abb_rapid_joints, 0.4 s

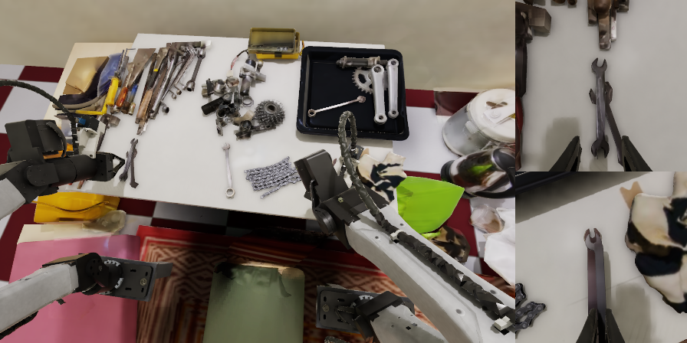R joints 32 82 39 -28 25 50, 272 -213 47, 47 -20 -86, -37 -93 1, 10. L joints 16 72 34 -24 8 14, 279 355 60, 49 -1 -87, 0 -100 1, 39. Camera 102 -84 618, 32 9 -94, 12 -99 -6
T_ROB_R: MoveAbsJ [31.8,82.5,39.2,-28.2,24.6,49.5], vmax, fine, tool0;
T_ROB_R: g_MoveTo 9.7;
T_ROB_L: MoveAbsJ [15.9,72.2,34.3,-24.0,8.2,13.6], vmax, fine, tool0;
T_ROB_L: g_MoveTo 38.7;

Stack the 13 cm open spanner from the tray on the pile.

T_ROB_R: MoveAbsJ [32.5,88.4,38.5,-22.0,25.5,51.7], vmax, fine, tool0;
T_ROB_R: g_MoveTo 0.0;
T_ROB_L: g_MoveTo 38.5;
